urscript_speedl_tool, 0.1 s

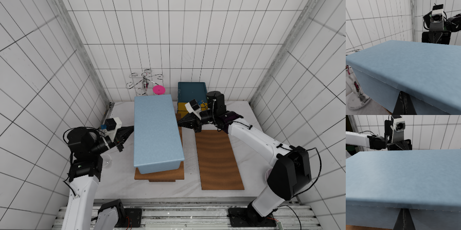R 22 484 356, -97 12 -23, -24 0 97, 0. L -165 474 326, 78 6 62, 61 14 -78, 0. Camera 793, 0 76 64, 100 0 0

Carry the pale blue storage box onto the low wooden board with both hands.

speedl(in_tool([0.004, 0.005, 0.001, -0.01, 0.01, -0.05]), a=5) # right
rq_move(255) # right
speedl(in_tool([0.000, 0.000, 0.000, -0.01, 0.02, 0.04]), a=5) # left
rq_move(255) # left
